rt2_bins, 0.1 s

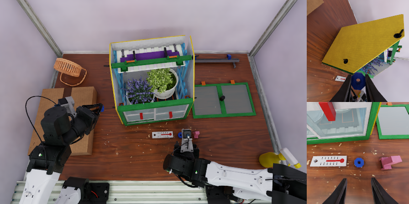R 188 -118 52, 75 1 -67, 2 -100 0, 46. L 282 213 246, 77 -42 -48, 32 -40 86, 26. Camera 9 11 875, 42 0 -91, -2 -100 -1

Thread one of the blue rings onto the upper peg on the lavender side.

0 128 128 128 128 128 128 127 136 128 133 123 124 122 255
